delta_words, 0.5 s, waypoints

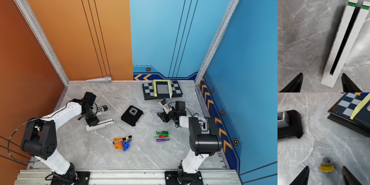R 156 837 521, -52 61 60, 76 -1 65, 56. L -302 822 455, 1 98 19, 52 16 -84, 67. Camera 896, 0 77 64, 100 0 0

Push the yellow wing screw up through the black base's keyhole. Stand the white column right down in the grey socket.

R up 1 away 1 ccw 1 close 1 L right 16 down 3 near 12 tipnear 12 cw 11 tipleft 6 close 5
